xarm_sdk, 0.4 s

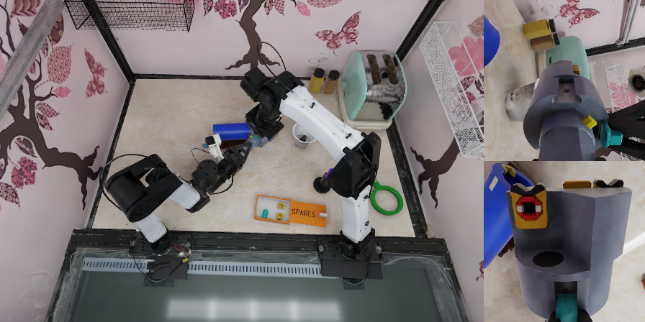R 322 -8 191, 12 17 -98, -67 -71 -21, 11. L 294 28 148, 76 -65 -3, -12 -19 97, 34. Camera -130 20 875, 46 3 -89, 3 -100 -2
right.set_servo_cartesian([322.4, -8.4, 191.3, -168.2, 1.5, -43.1])
right.set_gripper_position(99)
left.set_servo_cartesian([293.6, 28.4, 148.3, 91.8, -12.7, 49.0])
left.set_gripper_position(306)

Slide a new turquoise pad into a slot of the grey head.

right.set_servo_cartesian([335.8, -19.8, 191.3, -168.0, -0.6, -43.6])
right.set_gripper_position(57)
left.set_servo_cartesian([293.6, 28.4, 148.3, 91.9, -12.7, 49.0])
left.set_gripper_position(0)
